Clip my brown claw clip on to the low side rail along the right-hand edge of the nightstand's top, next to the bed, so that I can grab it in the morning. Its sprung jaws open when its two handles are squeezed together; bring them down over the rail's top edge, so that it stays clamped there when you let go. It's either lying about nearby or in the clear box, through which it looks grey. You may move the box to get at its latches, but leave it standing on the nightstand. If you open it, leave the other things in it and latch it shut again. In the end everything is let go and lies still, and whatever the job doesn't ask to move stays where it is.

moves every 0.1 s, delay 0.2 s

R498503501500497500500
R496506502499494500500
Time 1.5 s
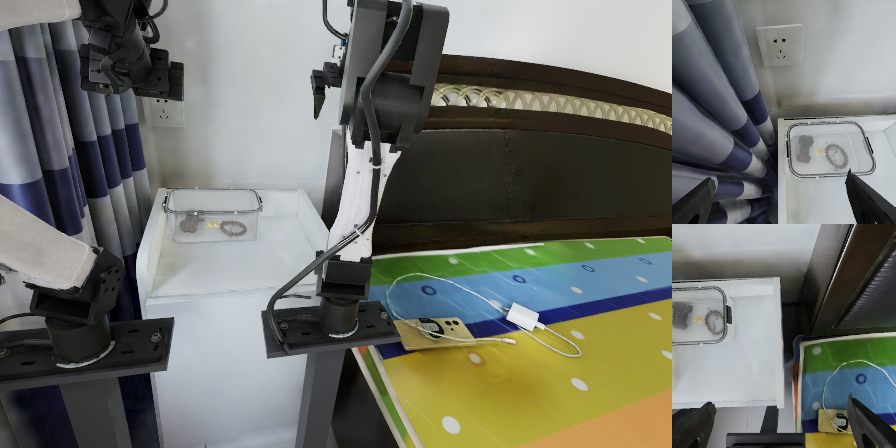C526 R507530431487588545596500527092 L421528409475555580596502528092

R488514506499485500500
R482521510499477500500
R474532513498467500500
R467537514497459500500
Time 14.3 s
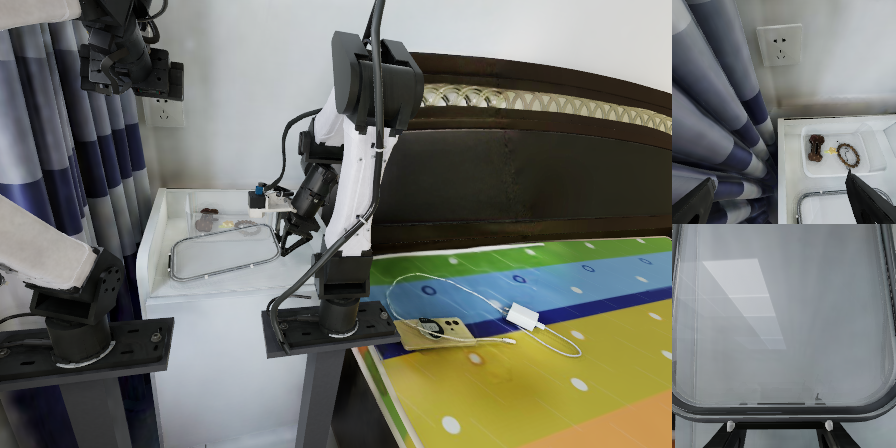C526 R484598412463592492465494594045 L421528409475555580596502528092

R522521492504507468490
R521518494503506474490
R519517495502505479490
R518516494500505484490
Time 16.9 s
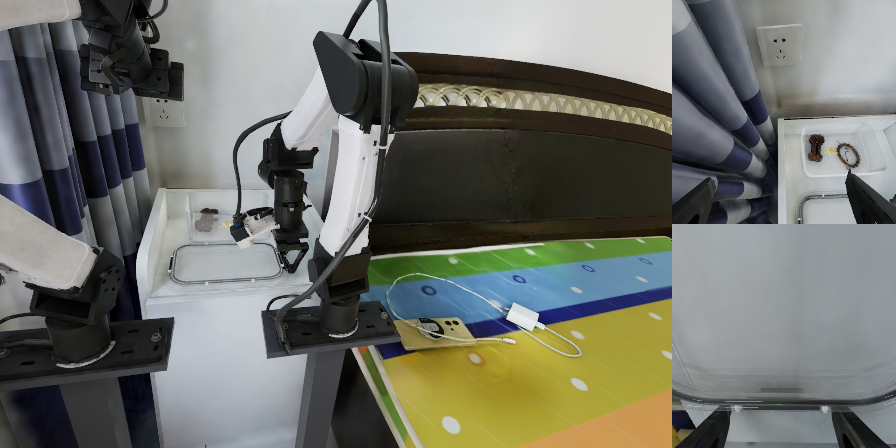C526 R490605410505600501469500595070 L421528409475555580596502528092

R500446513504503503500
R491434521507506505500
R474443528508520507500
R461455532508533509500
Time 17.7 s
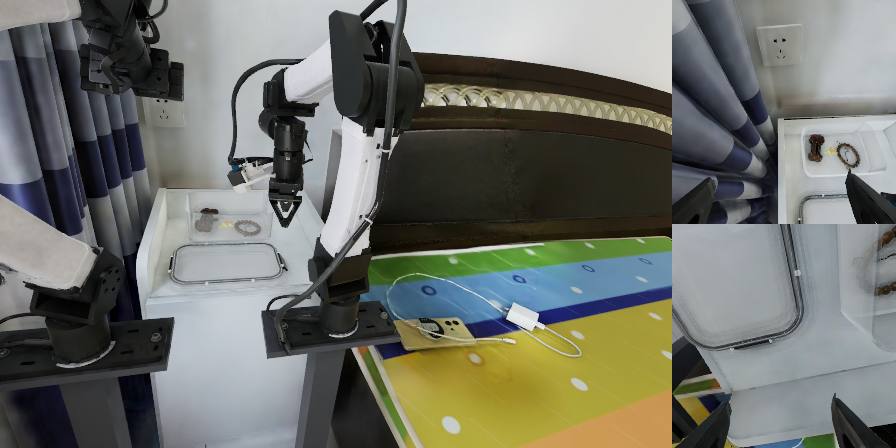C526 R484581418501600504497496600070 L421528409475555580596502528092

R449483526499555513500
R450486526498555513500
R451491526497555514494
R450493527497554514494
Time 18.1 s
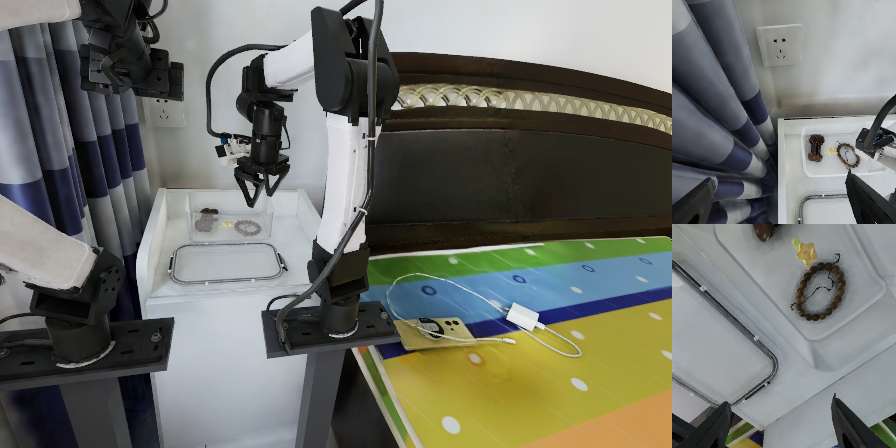C526 R469577426494600507545497589070 L421528409475555580596502528092

R452496526495553515492
R452497527495552515495
R455501524495548514495
R457504522495544513500
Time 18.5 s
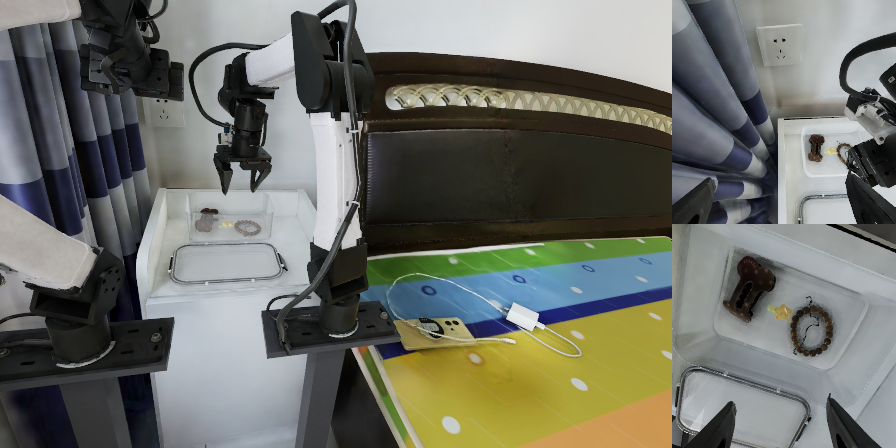C526 R455578435487599510582506556061 L421528409475555580596502528092

R465512515496532510500
R471517511497521507500
R479514506498512504500
R484511503498507503500
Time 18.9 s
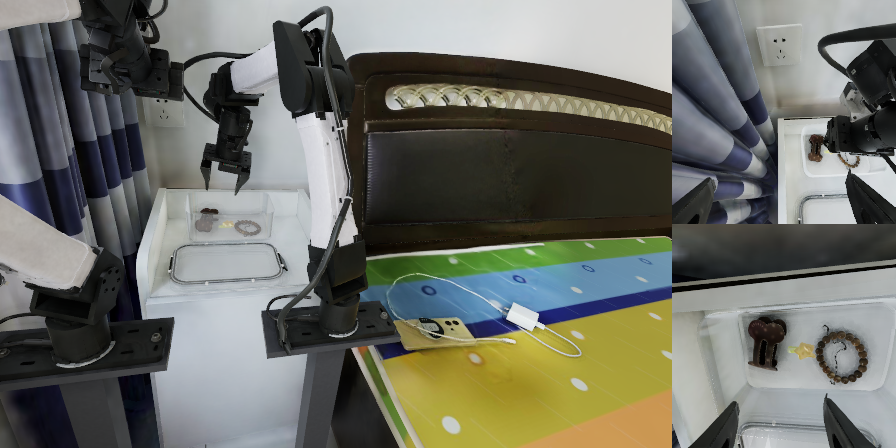C526 R444582441481597513596516521058 L421528409475555580596502528092

R488504502499504502500
R491500502500502502500
R492498501
R492497502
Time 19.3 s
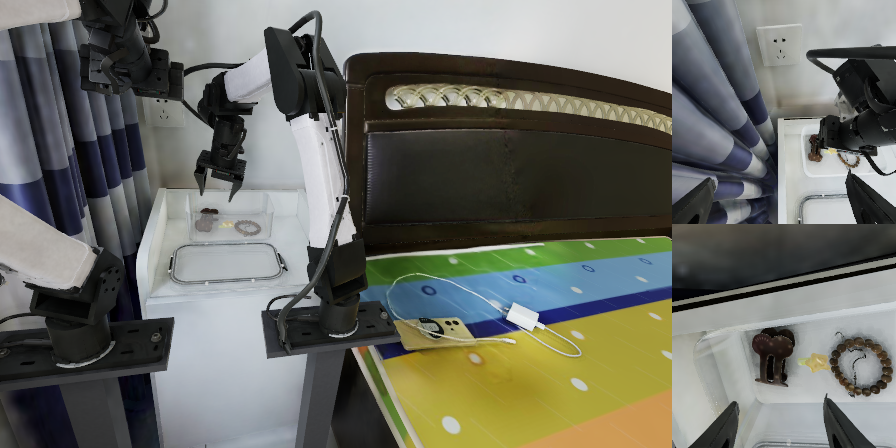C526 R441587442481597513597518514058 L421528409475555580596502528092

R492497501
R492497501
R493497502
R495497503
R497497503
R498498502
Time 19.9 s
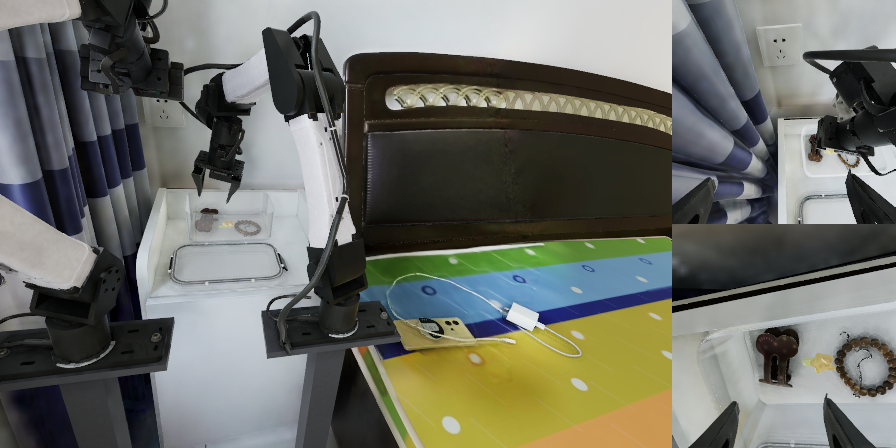C526 R440587442480597513597518514058 L421528409475555580596502528092

hold
hold
hold
hold
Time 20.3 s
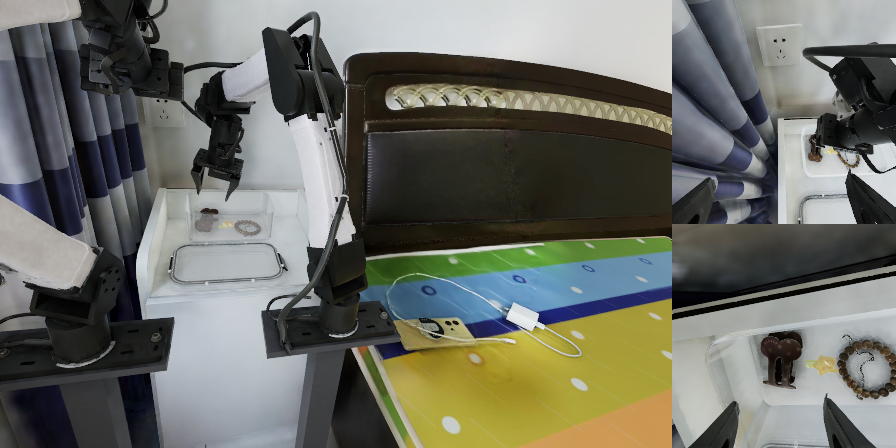C526 R439586443479597513597519514058 L421528409475555580596502528092

R499506499
R498512498500498501500
R497525495499497501500
R499538490497496499500
R502545486495496497495
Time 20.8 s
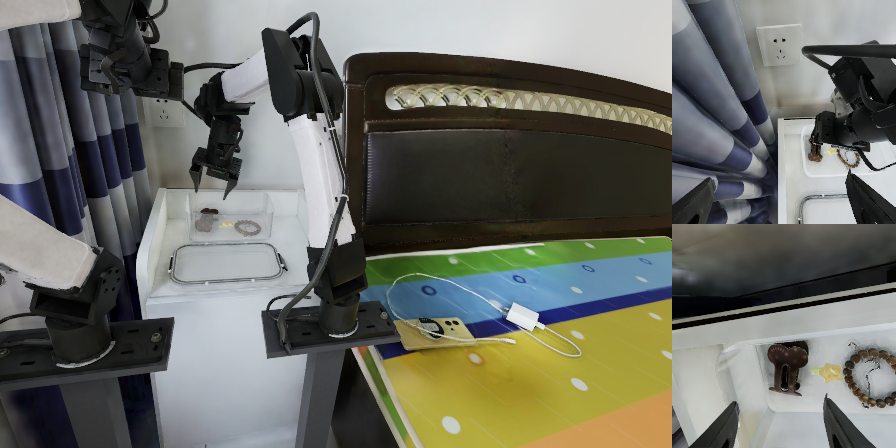C526 R436587445475595517596523515058 L421528409475555580596502528092

R503544486495496496495
R504534488496497496492
R505526489497498497494
R506518490498498497500
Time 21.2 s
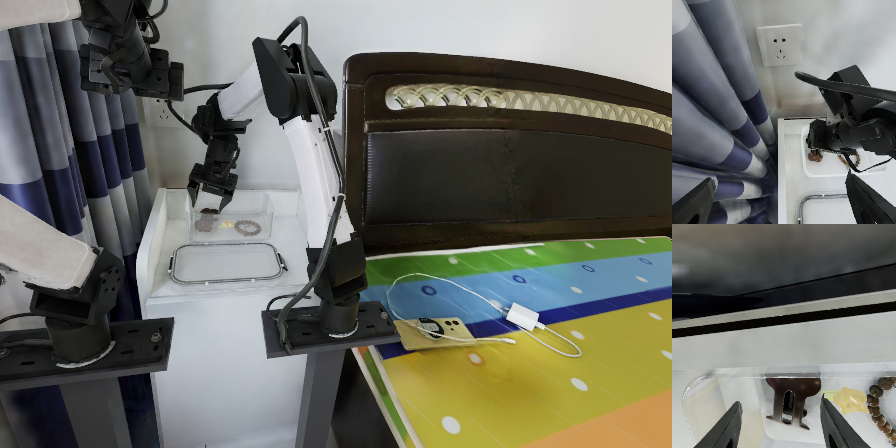C526 R435598444475596514596523516051 L421528409475555580596502528092

R507513490497498497500
R508511491497499497500
R508511491497499497500
R508511491498499497495
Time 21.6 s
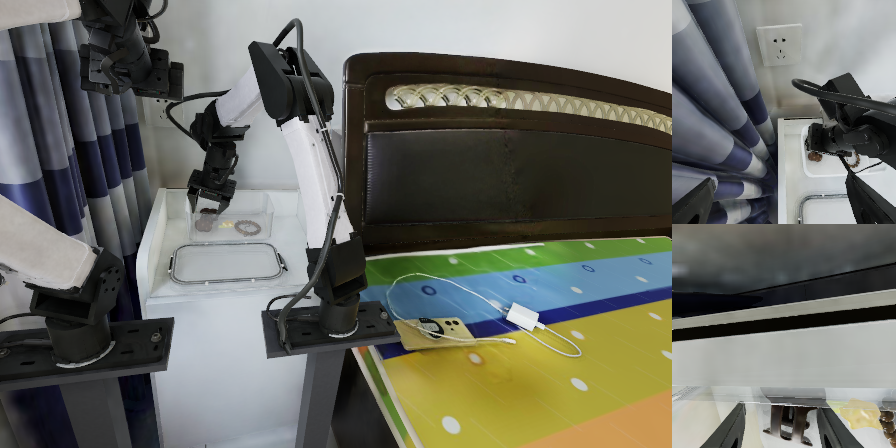C526 R434600443475596514596523517048 L421528409475555580596502528092

R508511491498499497495
R506508493498499498492
R503503497499499499492
R501501499500499499492
R502501499500499499492
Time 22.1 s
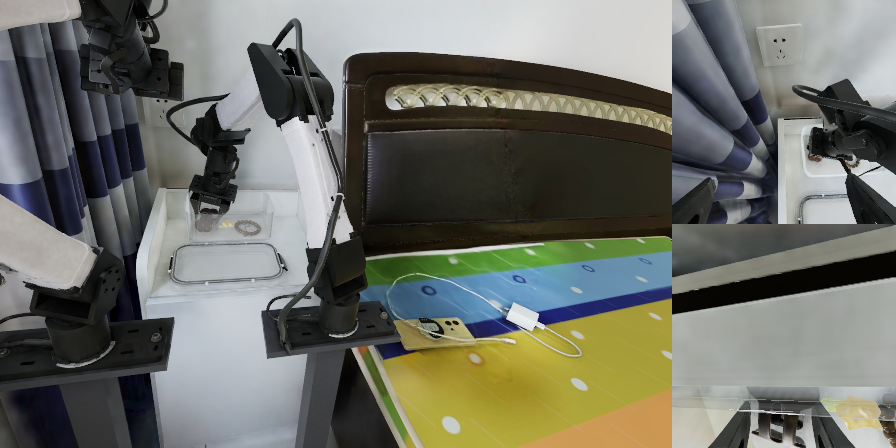C526 R436602442476596512596521517037 L421528409475555580596502528092

R501501499500499499492
R501501499499500500492
R501500499499500500492
R501500499500500500492
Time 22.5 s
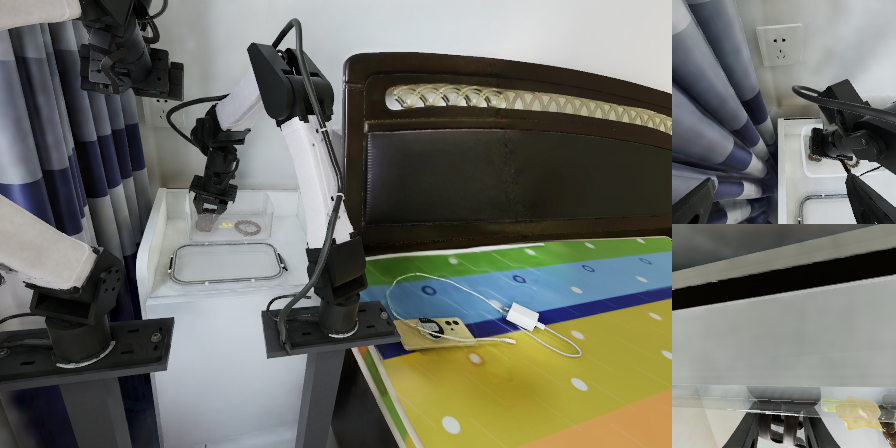C526 R436602441476596512596521518028 L421528409475555580596502528092

R501501500500500499492
R501501500500500499495
R501501499500500500495
R502497500500500500506
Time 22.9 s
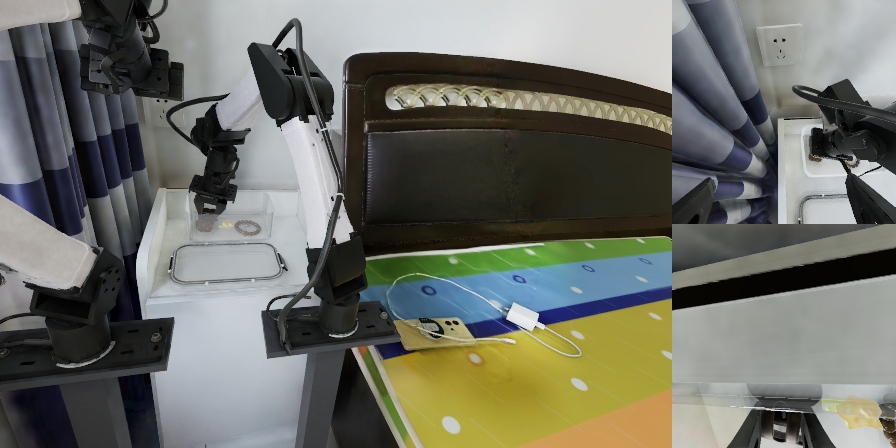C526 R435602441476596512596522518025 L421528409475555580596502528092

R503492499
R505480500
R507467502
R506455506
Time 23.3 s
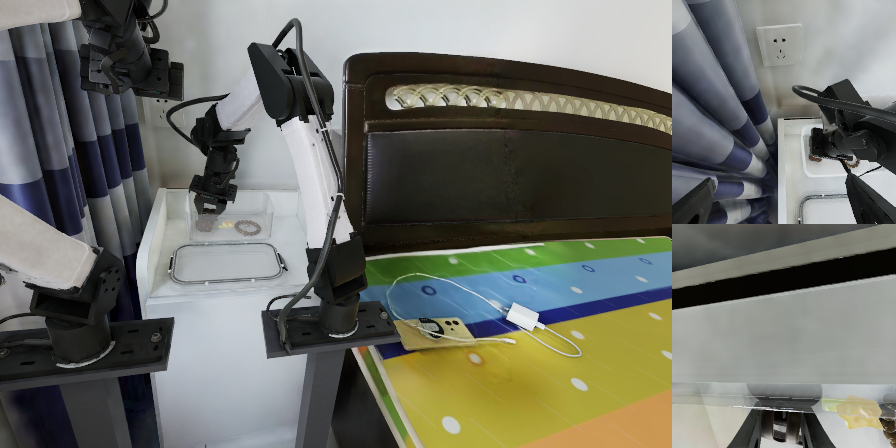C526 R436602441477597511596521518025 L421528409475555580596502528092

R502443513505501505500
R497437520508501508500
R496437521509501509500
R496448518508501508500
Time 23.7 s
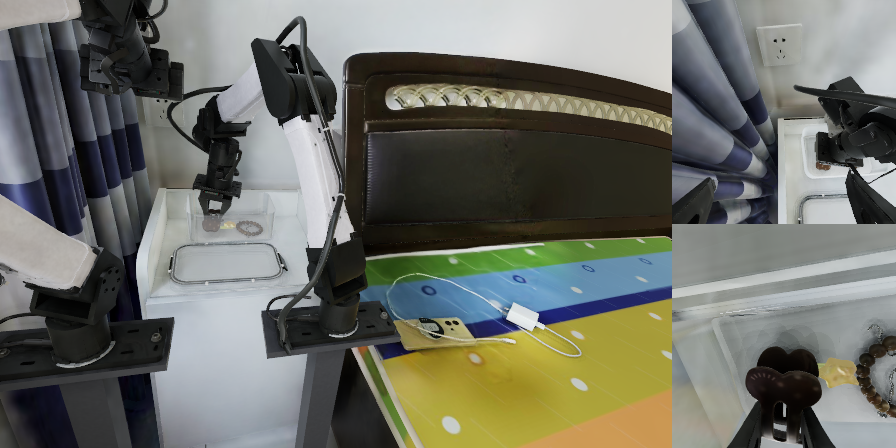C526 R441597437484599504597515518025 L421528409475555580596502528092

R496457515507501507500
R496465514507501506500
R495468514507501507500
R495470514507502507500
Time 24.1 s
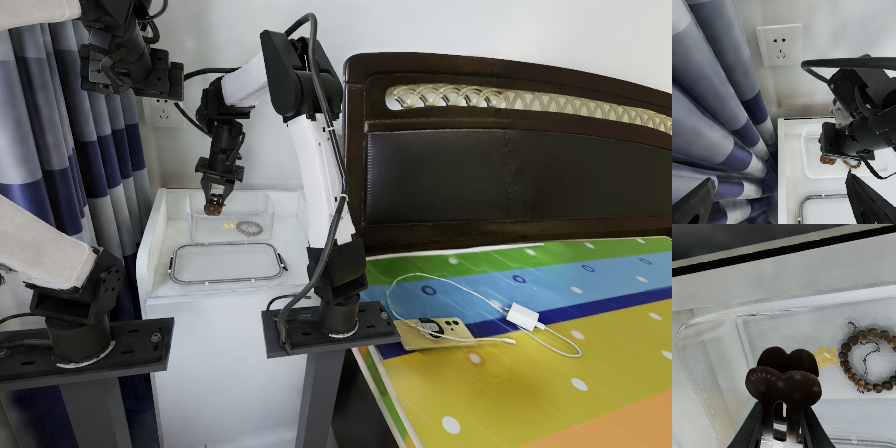C526 R441589438482598505597516518025 L421528409475555580596502528092

R495470513507502507500
R495470513507502506500
R495470513507502506500
R496474511506502506500
R498484507504501504500
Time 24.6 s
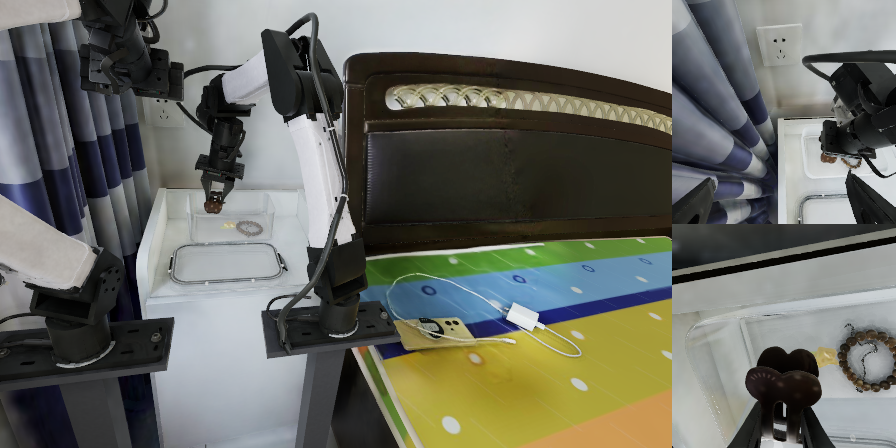C526 R441587440481598507597518518025 L421528409475555580596502528092

R499495503
R499501501
R498502501
R499502501
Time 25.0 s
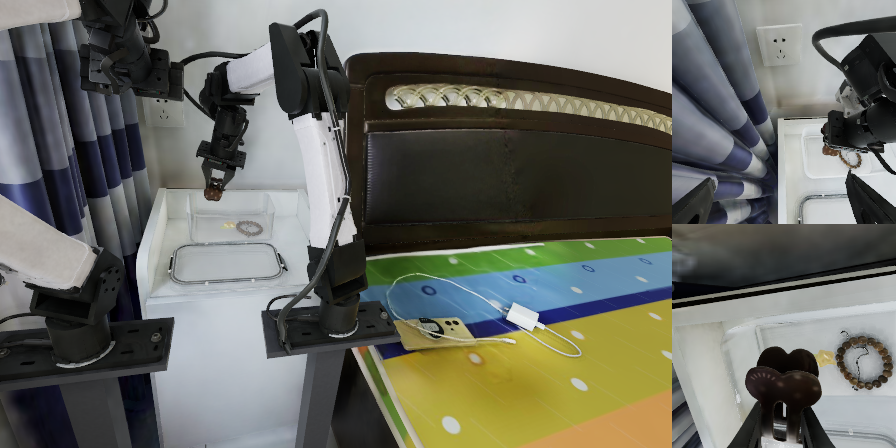C526 R440581442477597512596521518025 L421528409475555580596502528092

R499502500
R500502500
R500503500
R500503500
R500503499
R500503499
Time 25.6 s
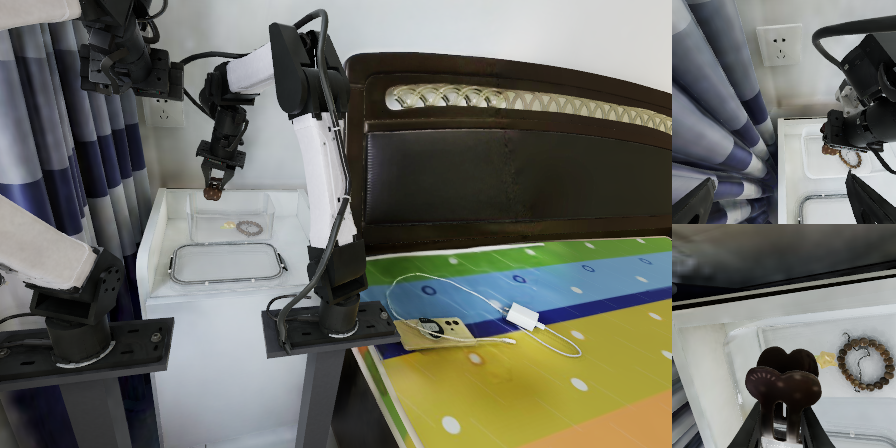C526 R440581442476596512596521518025 L421528409475555580596502528092

R500503499
R503502493 L502495500501502500500
R506502487499499498500 L505490499501504500500
R514501469499497497500 L512476498503510500500
R521499454499495496500 L518462497506515500500
R525493437500492496500 L524449497509520500500
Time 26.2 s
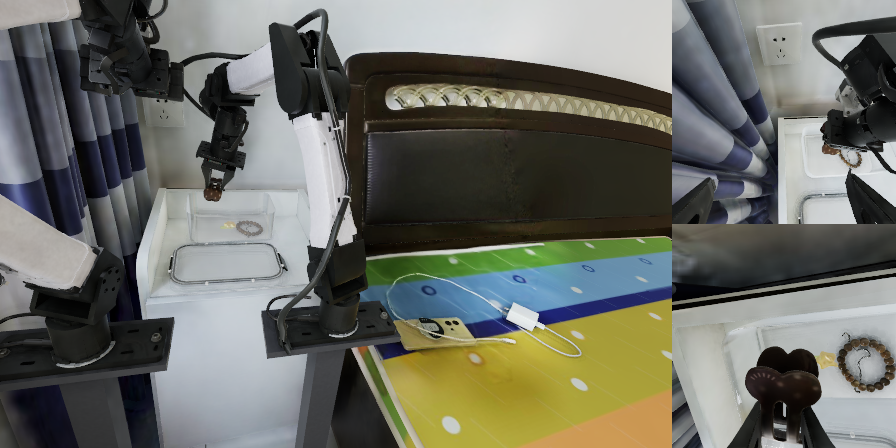C526 R441582441477597512596521518025 L421528408476555580596502527092

R527492429500491496500 L528447496509523501500
R530501429500491496500 L527452496508522501500
R532511432500492494500 L524459496507520501500
R530528443500494494500 L518473498504516501500
